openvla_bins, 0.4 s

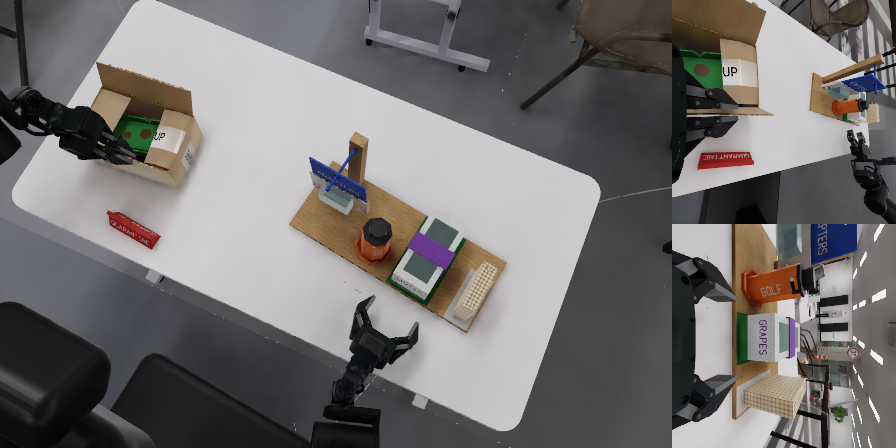R 121 172 1304, 51 -70 50, 85 51 -16, 93. L -419 -134 1285, 62 37 69, -34 92 -19, 9. Camera 1340, 0 -31 -95

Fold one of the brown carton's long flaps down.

128 128 128 128 128 128 225 132 116 130 75 110 134 16
